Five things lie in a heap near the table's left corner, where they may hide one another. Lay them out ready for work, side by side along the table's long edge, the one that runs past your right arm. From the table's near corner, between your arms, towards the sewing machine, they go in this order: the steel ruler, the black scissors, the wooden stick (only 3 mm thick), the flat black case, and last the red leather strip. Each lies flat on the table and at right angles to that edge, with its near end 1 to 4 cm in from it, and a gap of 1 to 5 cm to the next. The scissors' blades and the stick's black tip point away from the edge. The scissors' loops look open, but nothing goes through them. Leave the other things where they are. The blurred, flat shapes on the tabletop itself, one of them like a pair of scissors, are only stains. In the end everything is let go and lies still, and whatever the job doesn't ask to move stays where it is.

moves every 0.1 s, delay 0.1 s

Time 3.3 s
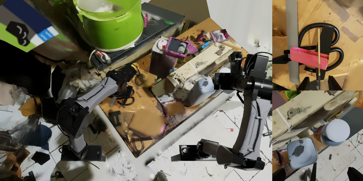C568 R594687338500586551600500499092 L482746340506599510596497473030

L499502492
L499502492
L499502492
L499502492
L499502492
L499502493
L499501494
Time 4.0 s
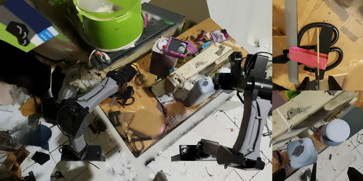C568 R594687338500586551600500499092 L483746340506599510596497474030

L499501496
L499500496
L499500496
L499500496
L499500496
L499500497
L499500497
L499499497
L499499497
L499499498
L499500498
L499499498
L499499498
L499499498
L499499498
L499499498
L499500498
L500498501509500498500
L502497504519499496500
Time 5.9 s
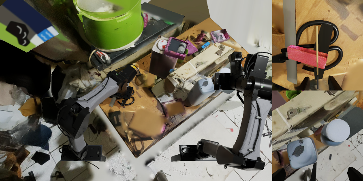C568 R594687338500586551600500499092 L482747339506599509596496474030

L500501500518499497500
L501500504516499498500
L502506511510499500500
L498516509504499503500
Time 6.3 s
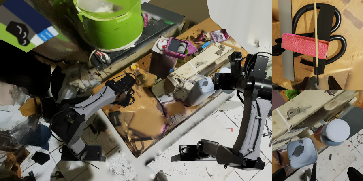C568 R594687338500586551600500499092 L481750332506599514596498472030

L499514510503499504500
L499514510502499504500
L499511510503499503500
L499508510504499503500
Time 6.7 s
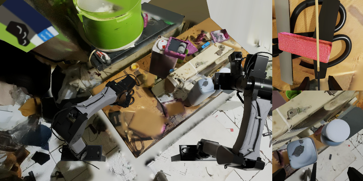C568 R594687338500586551600500499092 L480753332504599512596499473030

L500506511504499502471
L500506510504499502471
L500505510504499502489
L500505510504499502500
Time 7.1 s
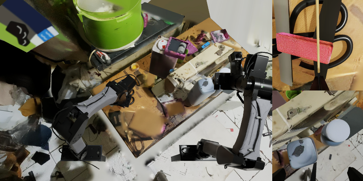C568 R594687338500586551600500499092 L480754332504599512596499473003

L500505510504499502500
L500505510504500502500
L498486505503501503498
L496468501502503504498
L513462494500520504498
L529461487498537504498
L539470483498555503498
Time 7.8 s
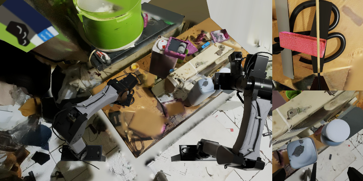C568 R594687338500586551600500499092 L485746331504599512592501461003

L540482481497565504498
L536495482496569505498
L535500482496570504498
L535500482498571501498
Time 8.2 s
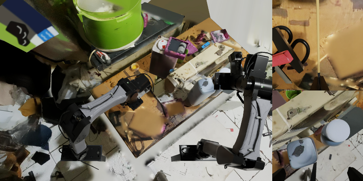C568 R594687338500586551600500499092 L497741327508599507559501419003

L536499483498571499498
L537501483499571497498
L537502484499571496498
L537505483500571495498
